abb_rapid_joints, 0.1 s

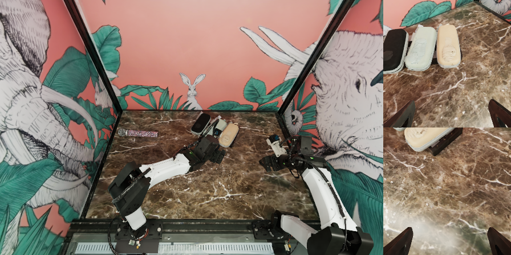R joints -10 60 53 -51 -16 -25, 267 -298 169, 52 20 -83, 34 -94 -1, 93. L joints -51 96 66 -8 -14 -9, 334 -41 168, 67 -45 -59, -57 -82 -1, 92. Camera -129 87 894, 63 -2 -78, 0 -100 2
T_ROB_R: MoveAbsJ [-9.5,60.2,52.9,-51.4,-16.5,-24.8], vmax, fine, tool0;
T_ROB_R: g_MoveTo 92.7;
T_ROB_L: MoveAbsJ [-50.5,95.7,66.5,-7.5,-13.9,-8.5], vmax, fine, tool0;
T_ROB_L: g_MoveTo 91.9;

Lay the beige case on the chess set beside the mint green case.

Stop;
